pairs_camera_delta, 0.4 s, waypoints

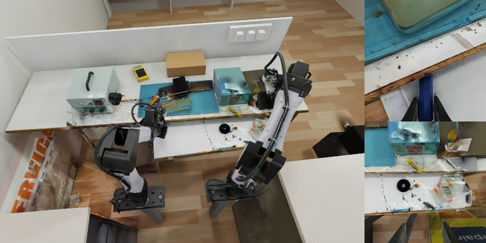R 330 -72 779, -1 7 100, 100 -6 2, 41. L -109 40 1031, 23 -3 97, 94 27 -21, 18. Camera 910, -2 -55 -84

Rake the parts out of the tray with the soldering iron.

R: grip=+1 | L: position x=+0 y=-2 z=+0 rotation rx=+0.1 ry=-0.7 rz=-0.2 grip=-18
